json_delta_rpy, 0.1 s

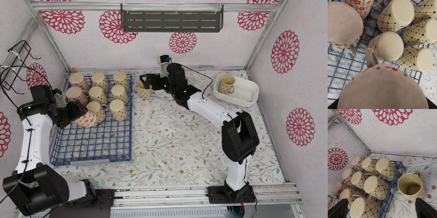R 476 42 251, 66 67 -33, 48 -72 -50, 92. L 317 356 194, 49 -18 -85, 35 -86 38, 81. Camera -104 0 913, 52 -2 -85, -3 -100 1

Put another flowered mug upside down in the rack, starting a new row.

{"right": {"position": {"x": 3.9, "y": 1.3, "z": -1.5}, "rotation": {"roll": -1.5, "pitch": -0.9, "yaw": -0.1}}, "left": {"position": {"x": -2.4, "y": 8.6, "z": -3.8}, "rotation": {"roll": 2.2, "pitch": 0.3, "yaw": 0.4}, "grip": 0.44}}
